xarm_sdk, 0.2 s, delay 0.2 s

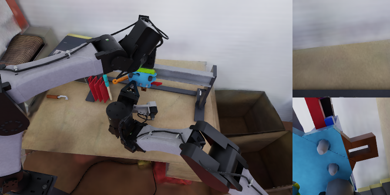R 367 86 144, 100 -4 0, 1 28 -96, 28. L 444 52 249, 85 -4 -53, -5 -100 -1, 24. Camera -49 -39 673, 57 10 -81, 17 -99 0
right.set_servo_cartesian([367.0, 85.8, 144.4, -90.1, 16.3, -92.6])
right.set_gripper_position(254)
left.set_servo_cartesian([444.0, 52.3, 248.7, -179.2, -57.8, -3.5])
left.set_gripper_position(220)

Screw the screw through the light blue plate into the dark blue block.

right.set_servo_cartesian([367.4, 85.3, 143.8, -90.0, 26.0, -92.5])
right.set_gripper_position(224)
left.set_servo_cartesian([443.5, 51.8, 248.6, -179.1, -57.8, -3.6])
left.set_gripper_position(95)
